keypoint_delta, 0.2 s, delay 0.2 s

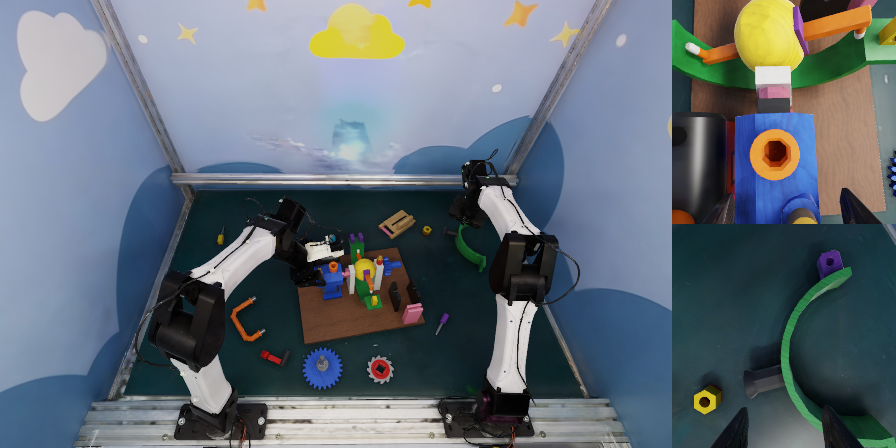R 416 775 666, 20 91 35, 85 2 -53, 47. L -31 747 454, 54 84 7, 17 -3 -99, 67. Camera 879, 1 77 64, 100 -2 0

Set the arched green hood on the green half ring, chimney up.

R503507506505498506510496497 L497409440461532553418511530
